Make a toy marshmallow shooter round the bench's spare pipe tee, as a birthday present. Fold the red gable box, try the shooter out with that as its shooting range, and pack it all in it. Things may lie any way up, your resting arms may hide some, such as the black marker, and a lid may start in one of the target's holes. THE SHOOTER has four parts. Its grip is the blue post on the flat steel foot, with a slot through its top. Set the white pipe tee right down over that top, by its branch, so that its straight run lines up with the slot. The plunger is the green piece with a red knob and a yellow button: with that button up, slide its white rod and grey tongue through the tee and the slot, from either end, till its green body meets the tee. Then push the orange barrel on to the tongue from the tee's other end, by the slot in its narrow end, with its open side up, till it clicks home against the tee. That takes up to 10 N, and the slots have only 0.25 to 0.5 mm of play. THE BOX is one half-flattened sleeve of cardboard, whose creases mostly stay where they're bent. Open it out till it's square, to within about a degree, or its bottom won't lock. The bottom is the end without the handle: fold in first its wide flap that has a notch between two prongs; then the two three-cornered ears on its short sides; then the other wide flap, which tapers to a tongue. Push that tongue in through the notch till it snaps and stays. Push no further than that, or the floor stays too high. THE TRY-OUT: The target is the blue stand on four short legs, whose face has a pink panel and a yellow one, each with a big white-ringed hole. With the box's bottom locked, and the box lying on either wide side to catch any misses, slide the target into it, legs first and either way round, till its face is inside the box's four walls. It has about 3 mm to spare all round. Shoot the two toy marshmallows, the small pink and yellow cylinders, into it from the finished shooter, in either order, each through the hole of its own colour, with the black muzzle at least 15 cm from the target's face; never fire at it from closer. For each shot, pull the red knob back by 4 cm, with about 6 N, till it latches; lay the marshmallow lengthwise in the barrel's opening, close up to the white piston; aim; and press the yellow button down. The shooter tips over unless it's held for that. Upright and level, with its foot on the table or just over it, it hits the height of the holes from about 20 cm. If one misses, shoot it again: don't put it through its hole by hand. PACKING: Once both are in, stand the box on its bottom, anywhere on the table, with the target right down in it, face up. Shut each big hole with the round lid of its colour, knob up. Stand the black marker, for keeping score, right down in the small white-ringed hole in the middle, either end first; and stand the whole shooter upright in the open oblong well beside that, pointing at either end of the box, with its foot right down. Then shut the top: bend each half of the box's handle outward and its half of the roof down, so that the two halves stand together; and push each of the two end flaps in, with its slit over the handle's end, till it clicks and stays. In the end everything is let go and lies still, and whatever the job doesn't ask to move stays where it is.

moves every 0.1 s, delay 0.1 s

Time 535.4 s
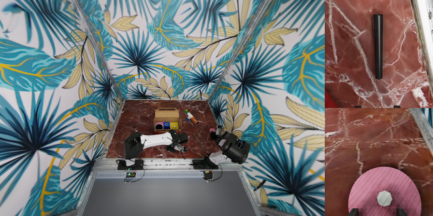C551 R633720348515562577598503479037 L522703305503600507466507406030

R510499509500502497500
R508500506500503498500
R507500504499503498500
R507499504499502498500
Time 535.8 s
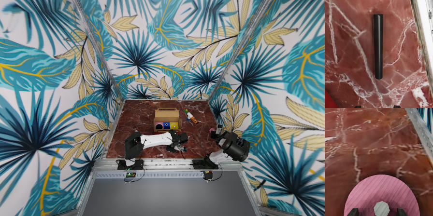C551 R634720349516561577598502479037 L522703305503600507466507406030

R506500504
R506500504
R506500503
R506500503
R506500504
R506500504
R506500503
R506500503
R506500503
R506500503
R506499503
R506499503
R504500503
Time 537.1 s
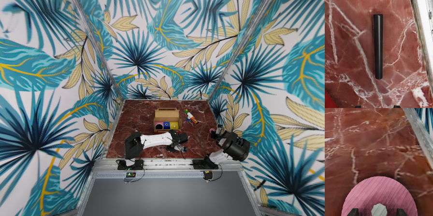C551 R635720350517561577598501478037 L522703305503600507466507406030

R503500502
R502500502
R502499502
R502500502
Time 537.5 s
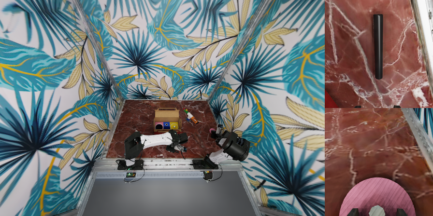C551 R636720350517562577597500478037 L522703305503600507466507406030

R502500501
R502499501
R502499501
R502499502
R502499502
R502499501
R502499501
R502499501
R502499502
R502499502
R502500501
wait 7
R500500500500500501495
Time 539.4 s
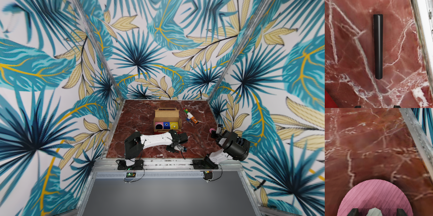C551 R636720350518561577597500477037 L522703305503600507466507406030

R499500500500500501495
R499500500500500501490
R499501500500500501490
R499500500500500501490
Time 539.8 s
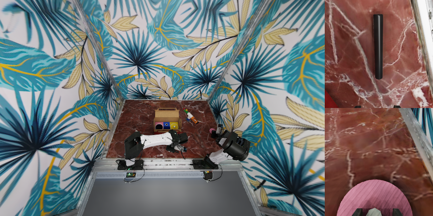C551 R636720350518562577597500477027 L522703305503600507466507406030

R499500500500500500490
R499500500500500500490
R499500500500500500492
R500500500500500500493
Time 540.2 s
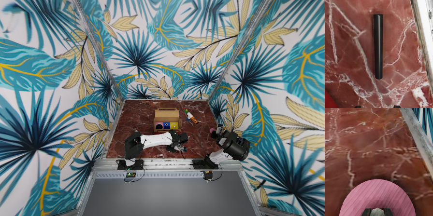C551 R636720350518562576597500477014 L522703305503600507466507406030

R500500500500500500495
R500499500500500500495
R500500500500500500505
hold
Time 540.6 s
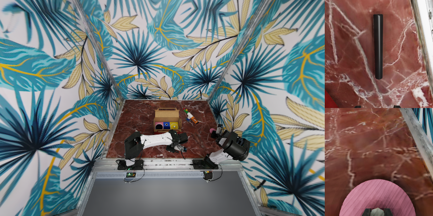C551 R636720350518562576597500477013 L522703305503600507466507406030

hold
hold
R500487500
R500475501
R500455509500498500500
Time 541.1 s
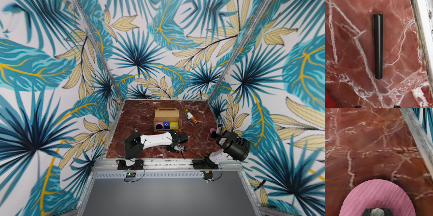C551 R636719350518562576597500477013 L522703305503600507466507406030

R499442518500495500500
R487441525499491501500
R475448524496487503500
R460459521493484505500
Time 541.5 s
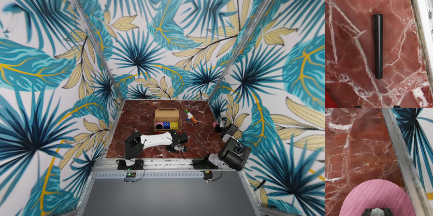C551 R637698359516558580598497483014 L522703305503600507466507406030

R455461520493482505500
R449462519494479504500
R446460518495478502500
R441462516496476502500
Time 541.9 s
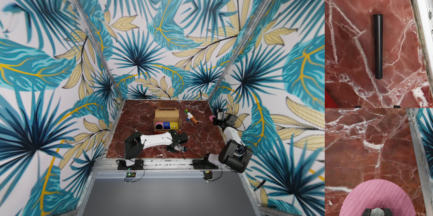C551 R624684369500561579600498501014 L522703305503600507466507406030

R438464514496475502500
R443473509496478502500
R450481505495480502500
R455485502495482502500
